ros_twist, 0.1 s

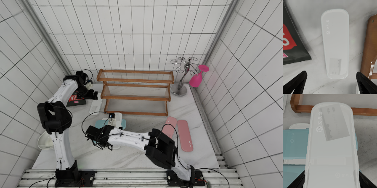R 242 110 86, 61 1 -79, -1 -100 -2, 72. L 485 327 101, 20 -3 -98, -6 -100 1, 91. Camera -56 -59 791, 65 0 -76, -1 -100 0

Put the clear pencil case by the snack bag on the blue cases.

right_twist: {linear: {x: 0.001, y: 0.006, z: 0.003}, angular: {x: 0.03, y: 0.02, z: -0.02}}
right_gripper: {position: 0.031}
left_twist: {linear: {x: 0.076, y: -0.044, z: -0.023}, angular: {x: -0.04, y: -0.05, z: 0.03}}
left_gripper: {position: 0.093}
